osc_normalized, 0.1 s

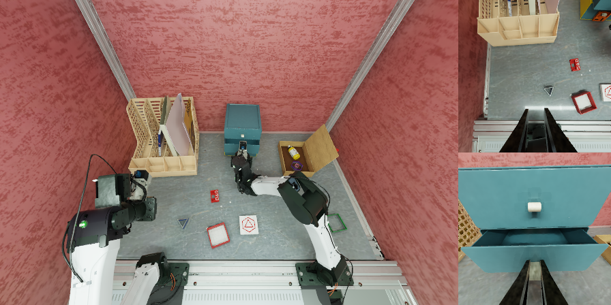R 514 -12 113, 98 -6 -16, -6 -100 0, 14. L 177 321 235, 50 0 -86, 0 -100 0, 26. Camera -47 59 799, 63 -1 -78, 0 -100 1

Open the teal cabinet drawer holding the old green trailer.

[-0.075, 0.003, -0.001, -0.004, 0.005, -0.005, 0.84, 0.000, 0.000, 0.000, 0.000, 0.000, 0.000, 0.44]
